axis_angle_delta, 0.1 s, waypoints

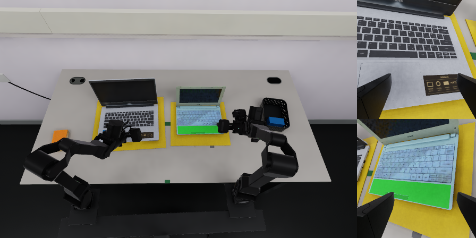R 336 -301 112, 55 46 -70, 19 -88 -43, 80. L 317 180 85, 68 -24 -69, -7 -96 26, 80. Camera -143 -39 1000, 50 -3 -86, -2 -100 2

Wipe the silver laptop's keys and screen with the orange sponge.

right position: 0.0 0.0 0.0; gripper: 7.9
left position: -1.2 6.5 -0.1; rotation: 0.82 -0.19 0.53 3.6; gripper: 8.0
